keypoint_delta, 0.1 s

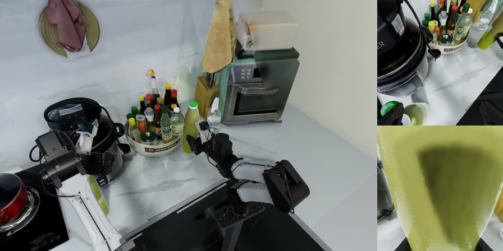R 19 769 768, -63 4 78, 78 0 63, 55. L -285 626 518, 15 62 77, 99 -4 -16, 94. Camera 973, 0 68 73, 100 0 0

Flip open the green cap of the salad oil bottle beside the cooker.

R485515483512519499442519455 L510507513527488485527482521
